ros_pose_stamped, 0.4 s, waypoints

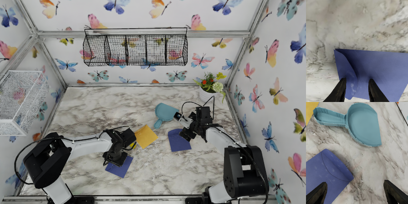R 363 -230 84, 56 30 -77, 77 -53 36, 87. L 197 129 18, 5 14 -99, -39 -91 -15, 32. Camera -126 -58 876, 64 0 -77, 0 -100 0
right_pose: {position: {x: 0.3631, y: -0.2301, z: 0.0843}, orientation: {x: 0.806, y: 0.485, z: 0.338, w: 0.018}}
right_gripper: {position: 0.0870}
left_pose: {position: {x: 0.1969, y: 0.1293, z: 0.0178}, orientation: {x: -0.977, y: 0.198, z: -0.012, w: 0.072}}
left_gripper: {position: 0.0325}

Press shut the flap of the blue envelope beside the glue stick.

right_pose: {position: {x: 0.3513, y: -0.2164, z: 0.0741}, orientation: {x: 0.757, y: 0.624, z: 0.194, w: 0.020}}
right_gripper: {position: 0.0867}
left_pose: {position: {x: 0.1934, y: 0.1283, z: 0.0021}, orientation: {x: -0.980, y: 0.196, z: 0.014, w: -0.039}}
left_gripper: {position: 0.0224}
